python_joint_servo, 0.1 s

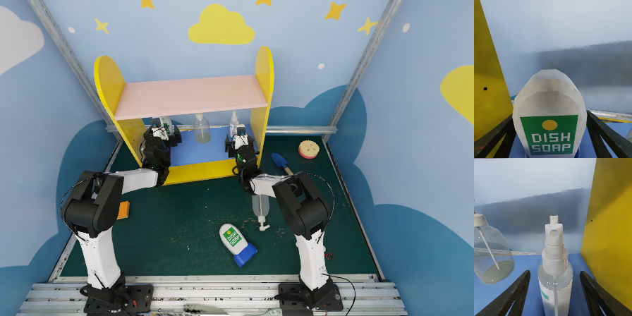R joints 30 121 71 51 19 1, 549 -71 210, 99 16 1, 16 -99 -1, 71. L joints -14 118 69 54 -24 2, 577 238 235, 98 18 7, 18 -98 0, 92. Camera -52 -56 800, 63 -2 -78, -1 -100 2
right.servo_j([0.516, 2.114, 1.247, 0.886, 0.335, 0.011])
right.gripper.move(0.071)
left.servo_j([-0.242, 2.060, 1.200, 0.941, -0.414, 0.034])
left.gripper.move(0.092)

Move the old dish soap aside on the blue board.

right.servo_j([0.534, 2.066, 1.178, 0.897, 0.359, 0.007])
right.gripper.move(0.072)
left.servo_j([-0.245, 2.064, 1.208, 0.948, -0.426, 0.037])
left.gripper.move(0.050)
